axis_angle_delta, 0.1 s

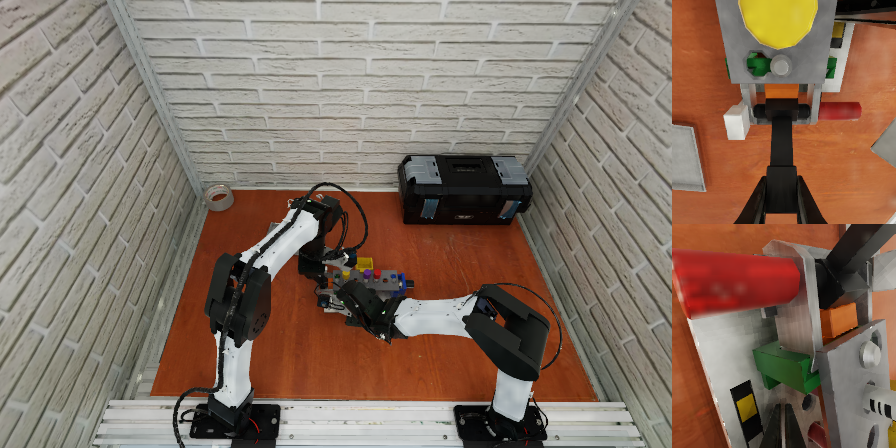R 298 34 38, 64 26 -72, 77 -18 62, 3. L 334 144 117, -1 8 -100, -100 -1 1, 20. Camera -118 80 895, 62 0 -78, 0 -100 1

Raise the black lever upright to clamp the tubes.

right position: -0.9 -0.7 -1.4; rotation: -0.61 0.78 0.17 3.3; gripper: 0.3
left position: 0.1 -3.2 0.4; rotation: -0.97 -0.06 -0.23 6.1; gripper: 1.6
